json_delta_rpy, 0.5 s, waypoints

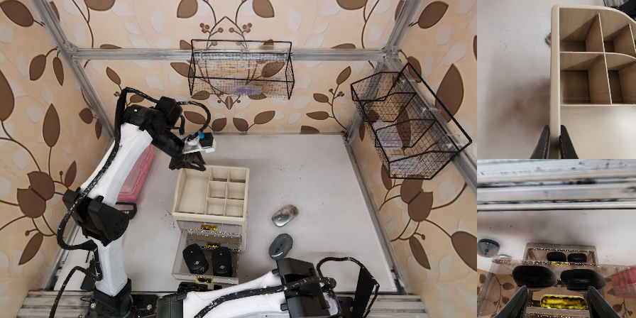R 27 40 135, 56 -7 -82, 8 100 -4, 61. L 332 63 278, -5 -63 -77, -100 8 0, 9. Camera -129 -58 883, 63 1 -78, 1 -100 -1

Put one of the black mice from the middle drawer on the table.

{"right": {"position": {"x": 15.1, "y": -2.9, "z": 48.9}, "rotation": {"roll": 1.6, "pitch": 7.2, "yaw": 3.9}, "grip": 0.66}, "left": {"position": {"x": 2.1, "y": 0.0, "z": 0.2}, "rotation": {"roll": 0.3, "pitch": -0.3, "yaw": 0.7}, "grip": 0.03}}
